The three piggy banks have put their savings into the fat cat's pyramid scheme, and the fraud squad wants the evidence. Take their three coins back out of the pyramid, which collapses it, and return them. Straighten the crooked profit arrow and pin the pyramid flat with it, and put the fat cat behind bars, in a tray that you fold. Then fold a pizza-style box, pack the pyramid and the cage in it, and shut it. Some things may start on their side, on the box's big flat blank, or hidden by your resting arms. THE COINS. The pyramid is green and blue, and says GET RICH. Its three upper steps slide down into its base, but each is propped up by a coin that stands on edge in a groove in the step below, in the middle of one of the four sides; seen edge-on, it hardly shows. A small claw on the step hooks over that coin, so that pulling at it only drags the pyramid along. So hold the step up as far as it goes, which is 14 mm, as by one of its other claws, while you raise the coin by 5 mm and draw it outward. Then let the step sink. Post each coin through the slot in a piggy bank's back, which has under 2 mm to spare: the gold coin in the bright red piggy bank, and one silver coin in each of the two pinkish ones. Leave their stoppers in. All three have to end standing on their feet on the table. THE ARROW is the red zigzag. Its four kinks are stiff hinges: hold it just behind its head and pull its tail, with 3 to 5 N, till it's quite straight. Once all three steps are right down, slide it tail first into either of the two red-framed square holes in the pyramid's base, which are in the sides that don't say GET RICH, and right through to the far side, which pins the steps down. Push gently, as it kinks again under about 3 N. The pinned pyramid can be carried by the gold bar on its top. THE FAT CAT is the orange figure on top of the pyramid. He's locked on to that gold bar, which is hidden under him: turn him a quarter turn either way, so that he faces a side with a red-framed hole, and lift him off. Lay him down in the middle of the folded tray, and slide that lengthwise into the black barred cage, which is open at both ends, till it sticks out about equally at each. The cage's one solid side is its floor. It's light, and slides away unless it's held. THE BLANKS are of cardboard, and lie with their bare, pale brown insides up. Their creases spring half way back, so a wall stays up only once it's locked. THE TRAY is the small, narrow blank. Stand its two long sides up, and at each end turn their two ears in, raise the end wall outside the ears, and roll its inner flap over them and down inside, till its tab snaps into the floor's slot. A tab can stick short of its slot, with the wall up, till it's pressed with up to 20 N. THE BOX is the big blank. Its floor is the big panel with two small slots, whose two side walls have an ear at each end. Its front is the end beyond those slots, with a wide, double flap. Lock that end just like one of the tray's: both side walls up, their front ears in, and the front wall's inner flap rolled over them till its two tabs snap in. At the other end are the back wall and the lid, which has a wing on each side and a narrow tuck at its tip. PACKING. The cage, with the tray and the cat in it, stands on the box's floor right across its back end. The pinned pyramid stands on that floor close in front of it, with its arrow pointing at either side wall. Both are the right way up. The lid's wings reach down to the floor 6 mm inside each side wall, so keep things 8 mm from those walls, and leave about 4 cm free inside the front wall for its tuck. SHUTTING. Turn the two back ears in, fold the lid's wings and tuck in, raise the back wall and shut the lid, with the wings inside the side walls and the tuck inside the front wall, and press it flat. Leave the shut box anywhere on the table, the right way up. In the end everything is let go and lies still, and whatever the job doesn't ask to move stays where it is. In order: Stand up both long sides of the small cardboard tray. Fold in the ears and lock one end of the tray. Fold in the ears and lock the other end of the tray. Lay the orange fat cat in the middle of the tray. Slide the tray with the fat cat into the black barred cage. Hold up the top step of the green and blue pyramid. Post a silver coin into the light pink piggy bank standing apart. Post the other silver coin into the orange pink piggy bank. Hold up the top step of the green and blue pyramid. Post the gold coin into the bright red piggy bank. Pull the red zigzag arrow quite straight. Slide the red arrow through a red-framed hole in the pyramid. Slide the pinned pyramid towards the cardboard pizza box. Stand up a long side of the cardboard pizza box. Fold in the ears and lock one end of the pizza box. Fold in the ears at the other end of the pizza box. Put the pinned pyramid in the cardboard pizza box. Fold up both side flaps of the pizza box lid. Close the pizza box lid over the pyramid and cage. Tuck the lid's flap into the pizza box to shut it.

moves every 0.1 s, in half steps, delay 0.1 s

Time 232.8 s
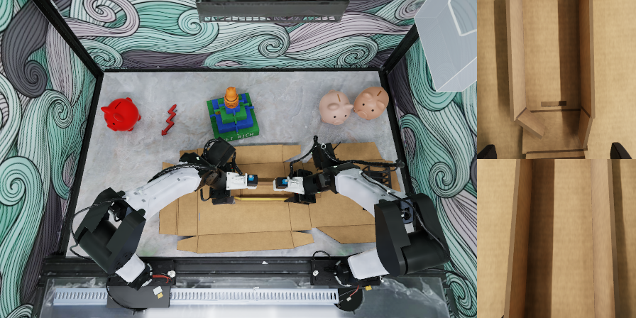C569 R537721306442582499499501600056 L493714307539592499499500400080

L505512506
L503512508
L503512508
L505512506
L505512506
L505512506
L505512506
L505512506
L503510508
